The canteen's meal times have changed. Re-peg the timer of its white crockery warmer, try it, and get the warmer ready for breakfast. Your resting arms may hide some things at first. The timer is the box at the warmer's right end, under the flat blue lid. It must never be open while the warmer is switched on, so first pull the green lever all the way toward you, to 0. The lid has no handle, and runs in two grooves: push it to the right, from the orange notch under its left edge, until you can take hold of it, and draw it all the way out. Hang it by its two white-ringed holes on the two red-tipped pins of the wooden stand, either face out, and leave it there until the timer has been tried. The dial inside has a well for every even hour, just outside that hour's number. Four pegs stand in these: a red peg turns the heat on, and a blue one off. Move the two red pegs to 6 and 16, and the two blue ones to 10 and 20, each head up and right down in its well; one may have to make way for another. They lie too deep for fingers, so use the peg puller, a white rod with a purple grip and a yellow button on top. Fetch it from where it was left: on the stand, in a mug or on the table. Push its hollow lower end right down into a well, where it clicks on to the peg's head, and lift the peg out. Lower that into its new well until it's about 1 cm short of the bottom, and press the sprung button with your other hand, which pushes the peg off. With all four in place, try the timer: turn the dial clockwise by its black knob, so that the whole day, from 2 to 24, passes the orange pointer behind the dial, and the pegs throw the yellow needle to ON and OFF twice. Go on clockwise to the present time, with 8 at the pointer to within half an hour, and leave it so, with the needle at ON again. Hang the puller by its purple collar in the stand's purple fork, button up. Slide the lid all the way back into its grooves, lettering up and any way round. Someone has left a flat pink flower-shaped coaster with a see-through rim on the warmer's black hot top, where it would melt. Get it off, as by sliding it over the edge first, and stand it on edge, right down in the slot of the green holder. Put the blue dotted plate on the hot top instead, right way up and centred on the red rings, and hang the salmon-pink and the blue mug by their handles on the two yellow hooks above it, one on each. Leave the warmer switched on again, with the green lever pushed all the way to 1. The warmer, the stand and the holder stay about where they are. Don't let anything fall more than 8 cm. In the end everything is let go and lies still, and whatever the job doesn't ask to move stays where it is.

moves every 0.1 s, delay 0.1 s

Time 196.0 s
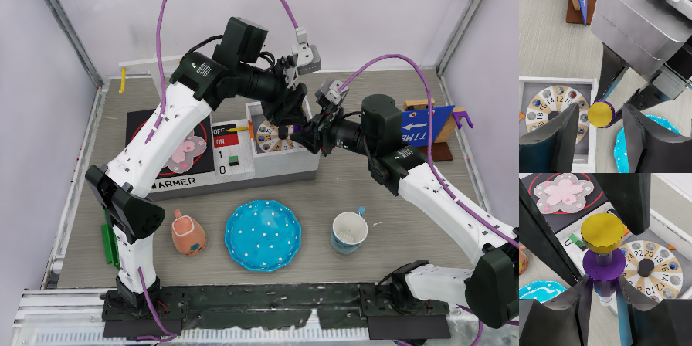C559 R514666377417519552554503584020 L520650377584552513516499401041

R499501498 L500498500
R499501498 L492491498
L483485497
R504500511500501500490 L476478495
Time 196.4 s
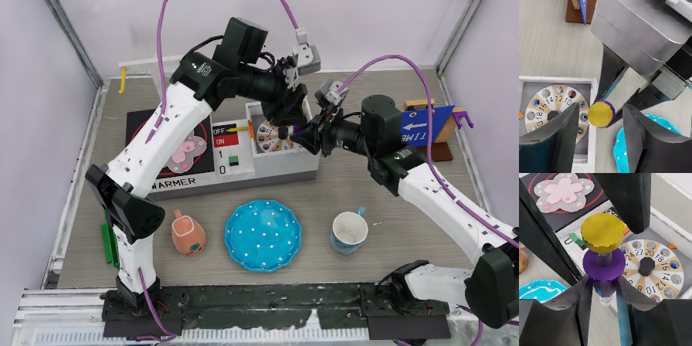C559 R514667377417520552554504584020 L519650377584552513516499401041

R509501524501504499490 L470471493
R514502536501506499490 L469467490
R517501545502508499490 L471469487501503499500
R516493547504507499490 L470482495496498497500
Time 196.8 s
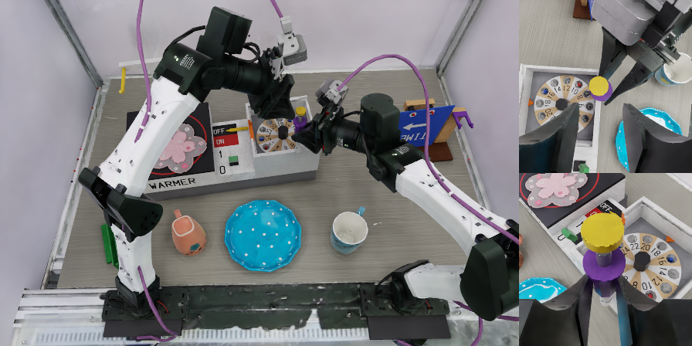C559 R517673383420524554557507582020 L511644378584552516519499402041

R514485546507507500490 L469492506491492494500
R511488539508505500490 L467506516485487492500
R509495531508504500490 L467506521484484489500
R506503521507502500490 L469499521486483485500
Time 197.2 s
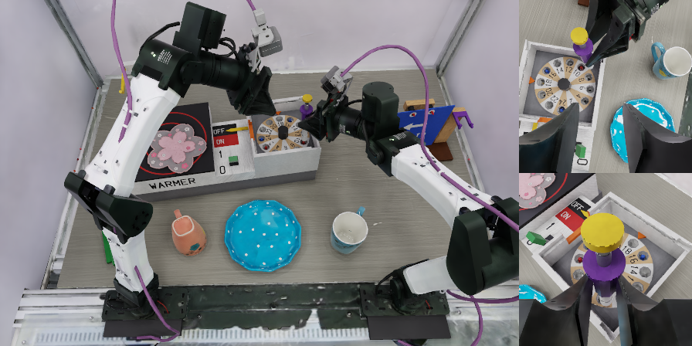C559 R521675393423524559562507578020 L500647382583552520531486406041

R503507514507501500490 L470494519488483483500
R502506509506500500490 L472491515490485482500
R502505506504500499490 L475489512492487483500
R502501506503500499490 L480490509494489485500
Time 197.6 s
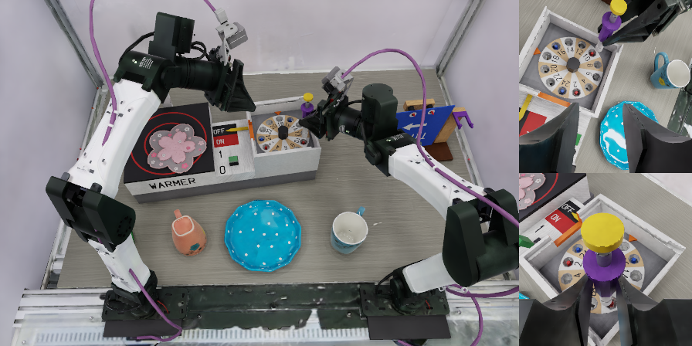C559 R521677395423522560563505578020 L489651389583547529547468418041

R503499506503501499490 L490487505498494489500
R503499506 L492488502499496490500
R503500505 L493488501500497491500
R503501505 L490491500499497492500
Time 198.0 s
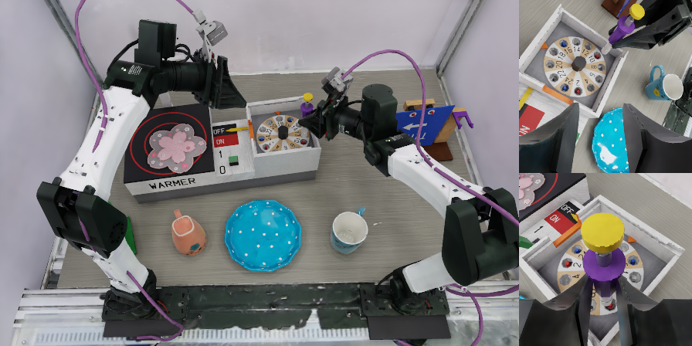C559 R521676396423521561563504578020 L485652391584542533551460424041

R503501504 L490491501499497493500
R502501503 L492490500500498493500
L493491499500498494500
L492492499500498494500
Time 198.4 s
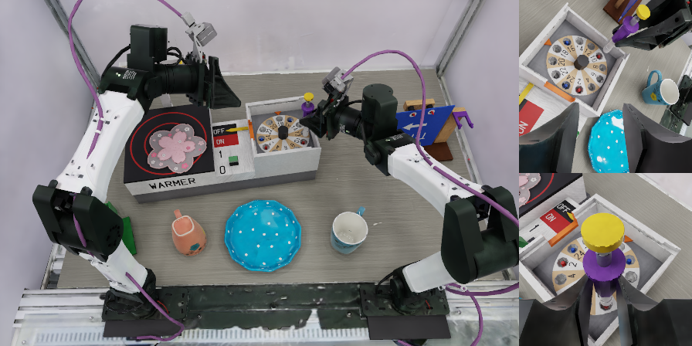C559 R522677397424521561563503578020 L482654392584540536552455428041

L492491499500498494500
L494490498501499495500
L497489498502500496500
L500488497503501497500
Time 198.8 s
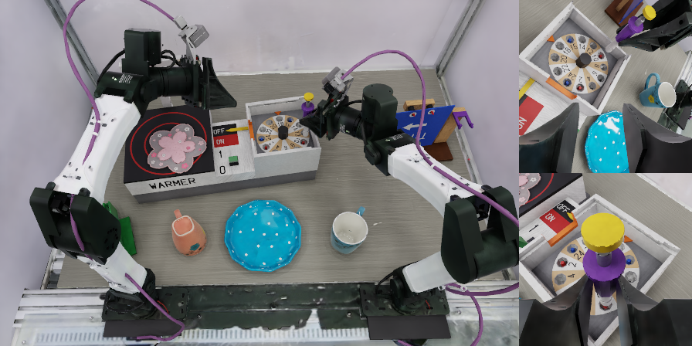C559 R522677397424521561563502578020 L480654392584539538554451431041

L500489496503501498500
L500490496503502498500
L500490496503502498500
L500491497502501498500
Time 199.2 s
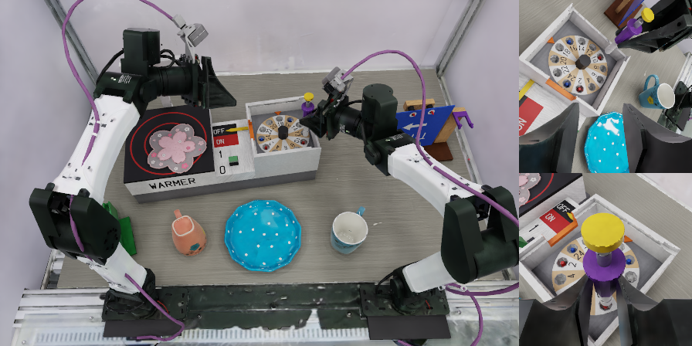C559 R522677397424521561563502578020 L480653392585538538553452430041

L500494498
L500497500
L500499500
L499501501
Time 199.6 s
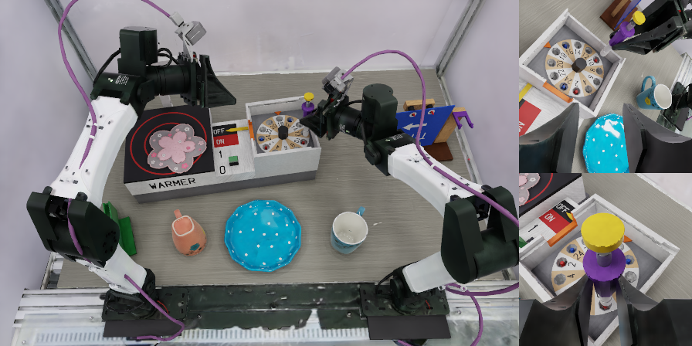C559 R522677397424521561563502577020 L480651391585535538552452429041

L499502501
L500502501
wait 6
R499500499501499500490 L500502500500500500460
R499501498502498501490 L500502500500500500460
R498502498503498501490 L500502500500500500471
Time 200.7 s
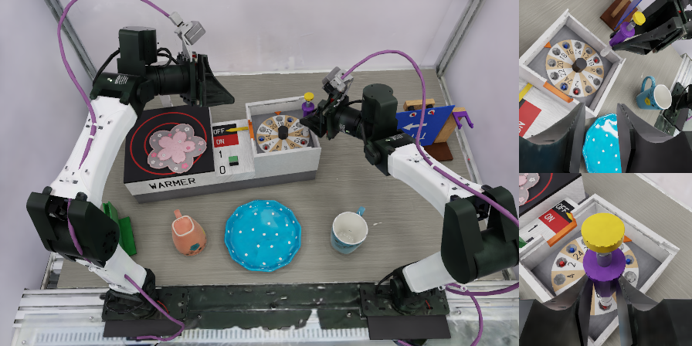C559 R522677397424521562563502577020 L480651391585536538552452429000

R498504497503497501490
R498511495501497500490
R498518494500497500490
R498519493499497500490
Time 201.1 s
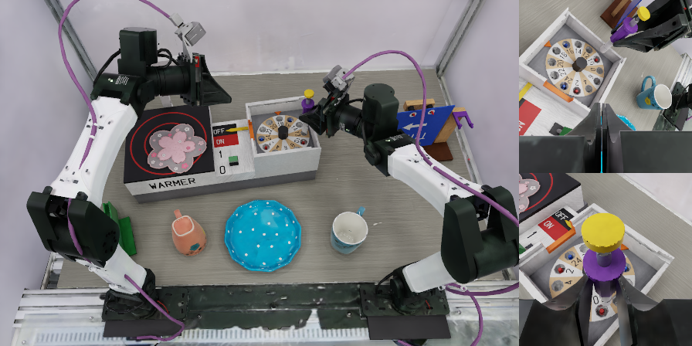C559 R522675398424517562563500578020 L480651392585536538552452429000

R498520494499497499490
R499518494499497499490
R499518494499497500490
R499519494499497499490
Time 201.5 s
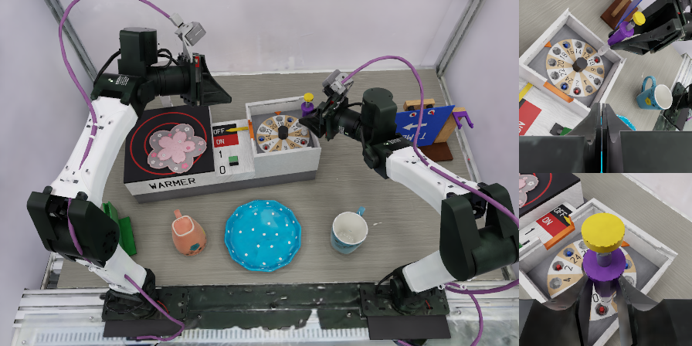C559 R522678398423517562563499578020 L480651392585536538552452429000

R499518494498497499490
R499514494499497499490
R500511494
R500510493
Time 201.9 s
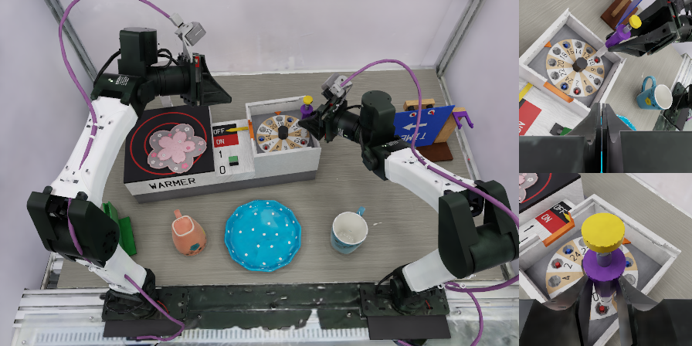C559 R521680398423516562562500578020 L480651392585536538552452429000

R500511493
R500512493498498499490
R500510494
R500505496
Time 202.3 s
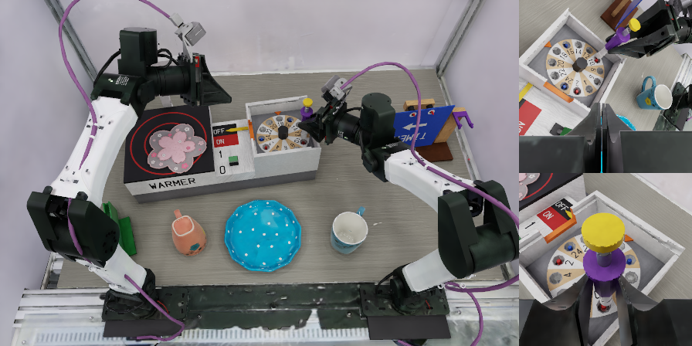C559 R522682397422518560561500579020 L480651392585536538552452429000

R500501499
hold
hold
hold
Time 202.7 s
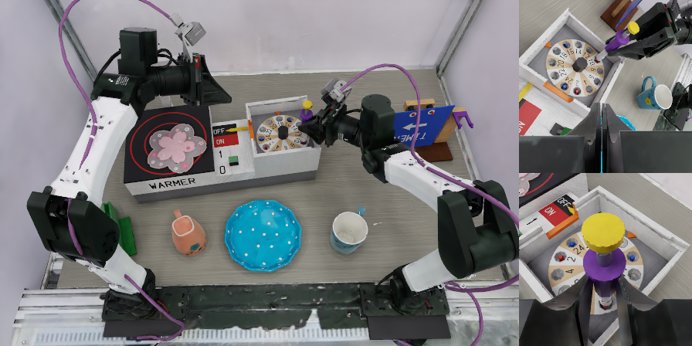C559 R522683396422518560561500579020 L480651392585535538552452429000

R500503499
R501506499
R501508499
R501508500
R500507501
R500508502
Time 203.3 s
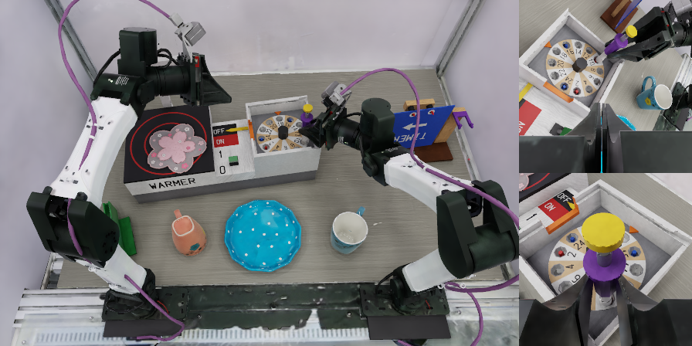C559 R522685395422518560561500579020 L480651392585535538552452429000

R500511502
R500512501
R501510501
R501507501
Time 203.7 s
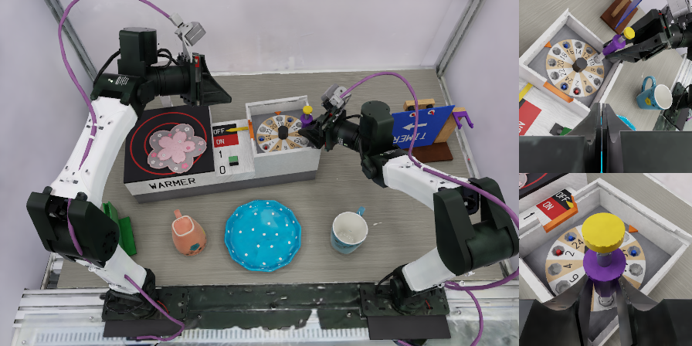C559 R522686396422517560561499579020 L480651392585535538552452429000

R501506500
R501506500
R500506501
R500506501
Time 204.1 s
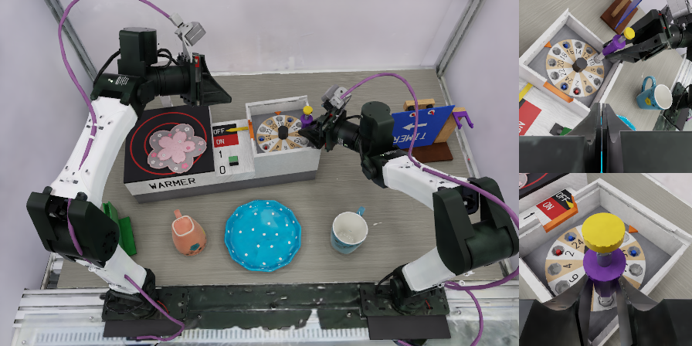C559 R522686396422516560560499580020 L480651392585535538552452429000

R501506500
R501505500
R501504500
R501504500
R501503500
R501503500
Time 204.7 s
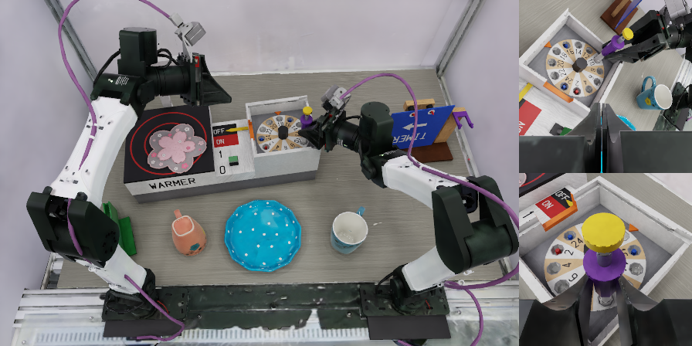C559 R522688396422517560560500580020 L480651392585535538552452429000

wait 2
R499496500500501500490
R498490501502500500490
R498486502
R498481502
R498476502
R498472502
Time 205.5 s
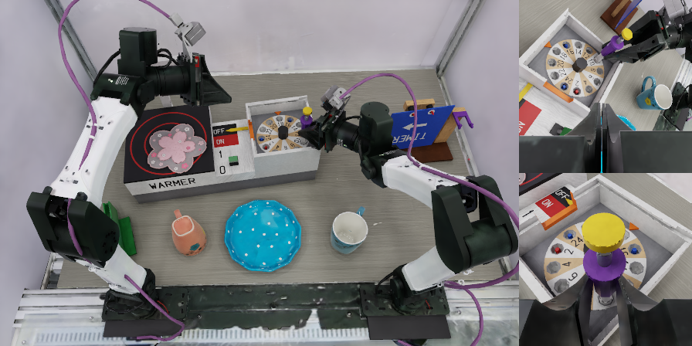C559 R522688396422518559560500580020 L480651392585535538552452429000

R498467502503501501490
R498463501505501501490
R498454501507501502490
R498445502509501502490
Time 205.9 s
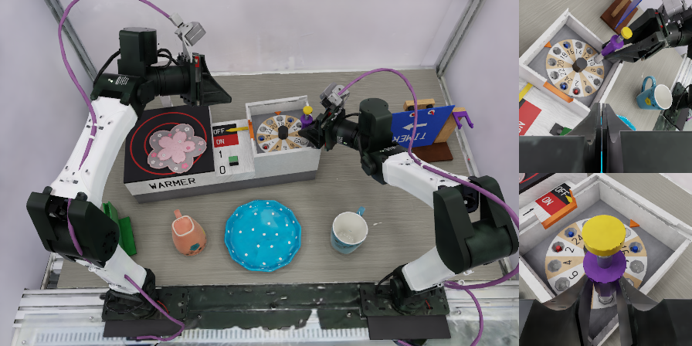C559 R522687396422521559561503579020 L480651392585535538552452429000

R498443501507500502490
R498445499504500501490
R498456499504500501490
R498467498503500501490
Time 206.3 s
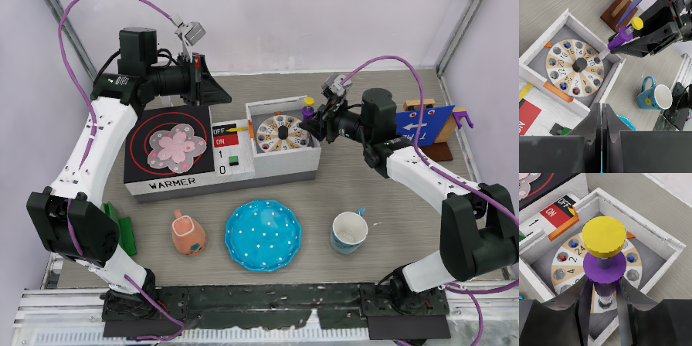C559 R522678396423521560561502579020 L480651392585535538552452429000

R498474498504500501490
R498473500505500502490
R497470501507499502490
R497468502508499503490
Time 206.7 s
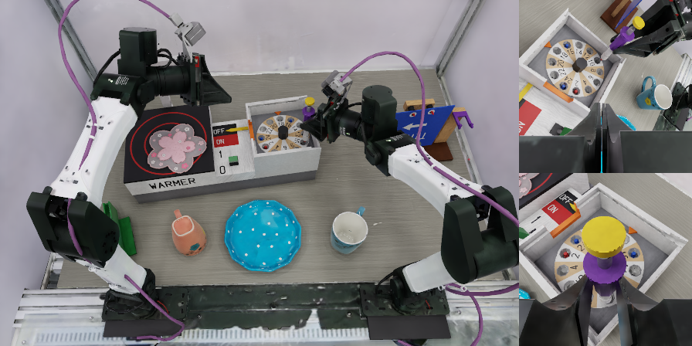C559 R522679395423524559562504579020 L480651392585535538552452429000

R497469502508499503490
R498476501507499502490
R498486500504500501490
R499496500
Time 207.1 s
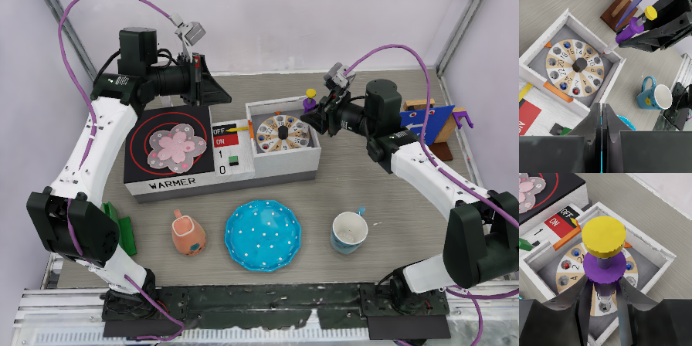C559 R522671396423519561562500579020 L480651392585535538552452429000

hold
R499502501
R499502501
R499502501
R499502501
R499502501
R499502501
R499502500
R499502500
R499503500
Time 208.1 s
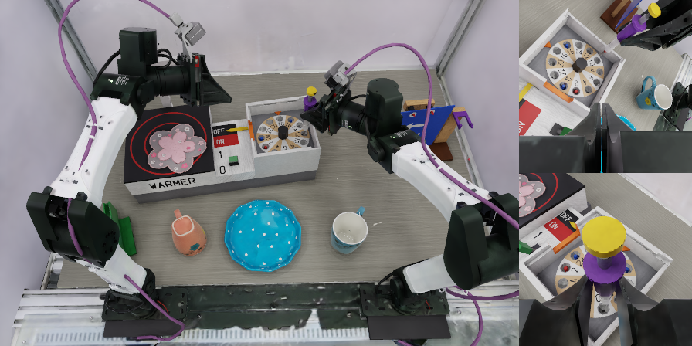C559 R522671396423518561562499579020 L480651392585535538552452429000

R499503500
R500503500
R488500491 L509500497
R477496482498499498490 L519499493
R475495480 L521499493
R474493475498500498490 L526497491
R479489477498503498490 L526495493502498501500
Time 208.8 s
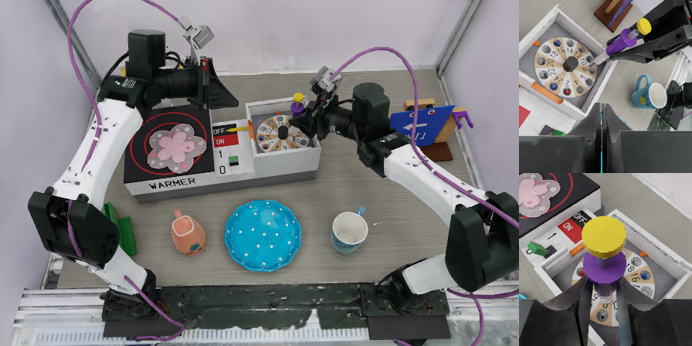C559 R513672391421521558559499581020 L486652388586536535550450429000

R485488482498504499490 L519496497502497501500
R493493489498504499490 L520496498502496501500
R504499498498504500490 L518496500503496501500
R508504501498504500490 L519496499503496500500
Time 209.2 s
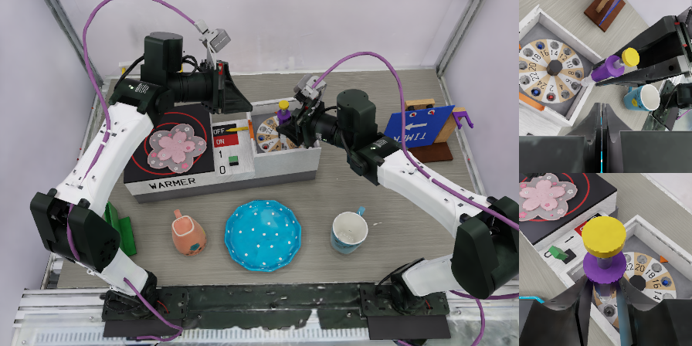C559 R508670387422522558559497581020 L492652385586537535550450429000

R507503500498503500490 L514496500503496500500
R506506499498502500490 L511496501503496500500
R506508499 L508496503503496500500
R506510499 L509496502503496500500
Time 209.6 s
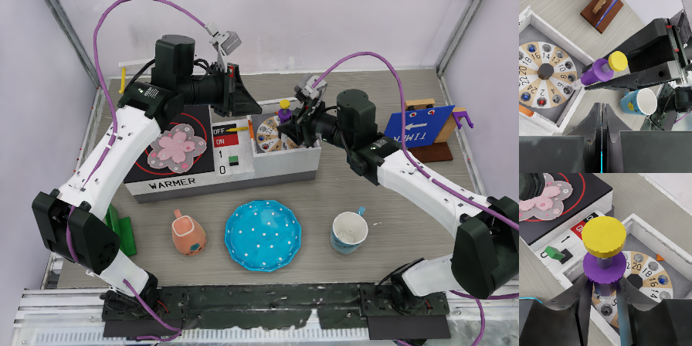C559 R508670387422522559560497580020 L497652383586537535550451429000

R506512499 L510496501503497500500
R506514498 L509496502503497500500
R506515498498502500490 L509495502503497500500
R505515499 L508495502503497500500
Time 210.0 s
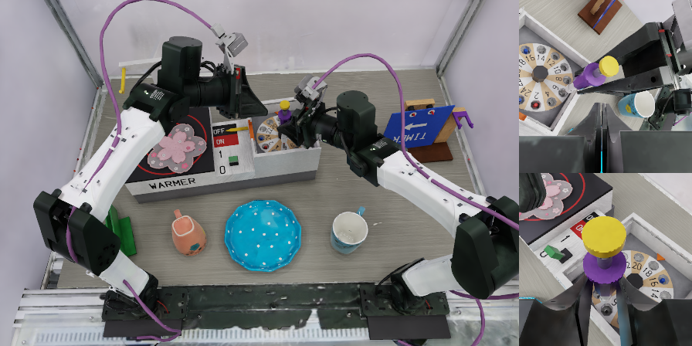C559 R508672387422522559560497580020 L500652382586537535550451429000

R505512499 L506495503503497500500
R505509499 L504495505503497500500
R505509499 L502495506503497500500
R505510498497501500490 L501495506503497500500
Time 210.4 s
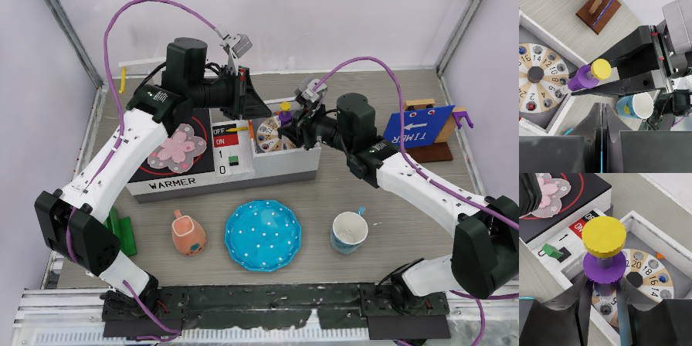C559 R508672387423521560560496580020 L501652381586538535551451429000

R505510498497501500490 L501495506503497499500
R504509498497501500490 L501495505503498499500
R503504499 L501495505503498499500
L501496503
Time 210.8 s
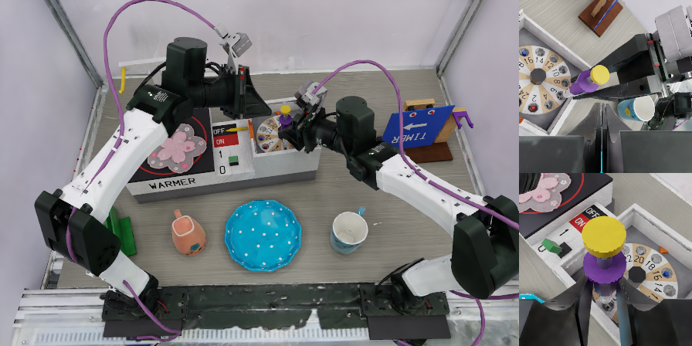C559 R508675386423523559561498580020 L501651382585537537552452430000

R501498500 L501498502
R501498500
R501498500
R501498500
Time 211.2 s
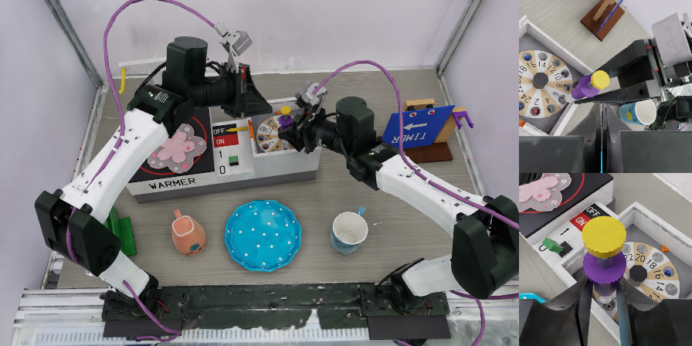C559 R508675386423523559561499579020 L502651383585536539552452429000

R501498500
R501498500
hold
hold
hold
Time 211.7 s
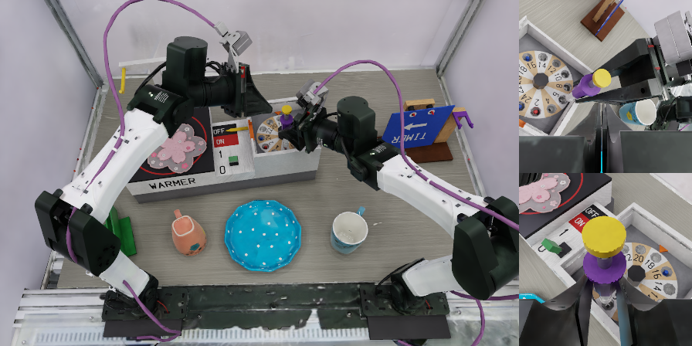C559 R509675386423523560561499579020 L502651383585536539552452429000

hold
R500503501
R502505503500500501490
R502509503
R501513502
R498515501
R497517501
